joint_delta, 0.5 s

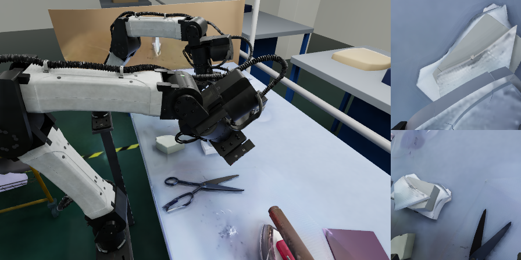R joints -9 70 61 -45 -35 -5, 319 -252 215, 56 49 -66, 28 -87 -41, 94. L joints -37 128 130 -80 -2 20, 384 19 155, 18 -10 -98, -83 -56 -10, 80. Camera 81 -664 570, 28 76 -59, 94 -34 0

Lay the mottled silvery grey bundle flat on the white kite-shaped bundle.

R500500500500500500501 L496527501499527556496
